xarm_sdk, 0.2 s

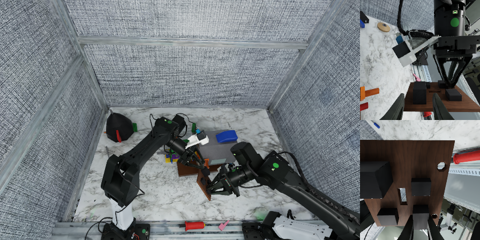R 110 -37 238, -21 79 -57, -59 -57 -57, 18. L 209 -10 250, -49 -80 -35, -80 24 55, 38. Camera -92 98 900, 63 -3 -78, -1 -100 3
right.set_servo_cartesian([110.5, -36.7, 237.9, -135.0, 35.9, -15.3])
right.set_gripper_position(164)
left.set_servo_cartesian([209.2, -10.3, 249.6, 122.6, -49.3, -57.2])
left.set_gripper_position(350)

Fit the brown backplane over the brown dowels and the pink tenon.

right.set_servo_cartesian([110.4, -36.7, 237.9, -134.9, 35.9, -15.2])
right.set_gripper_position(0)
left.set_servo_cartesian([201.6, -16.4, 241.7, 122.6, -48.3, -57.6])
left.set_gripper_position(357)
